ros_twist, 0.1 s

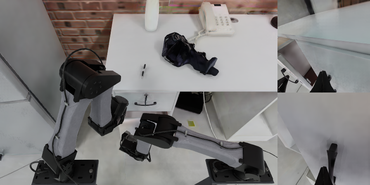R 270 13 91, 86 -19 -48, 47 -9 88, 0. L 318 129 295, 77 -16 -62, 58 -22 78, 0. Camera -126 58 1002, 60 -1 -80, -1 -100 1

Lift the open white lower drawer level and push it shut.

right_twist: {linear: {x: -0.008, y: 0.015, z: -0.021}, angular: {x: 0.01, y: 0.05, z: 0.06}}
right_gripper: {position: 0.000}
left_twist: {linear: {x: 0.000, y: 0.000, z: 0.000}, angular: {x: 0.00, y: 0.00, z: 0.00}}
left_gripper: {position: 0.000}
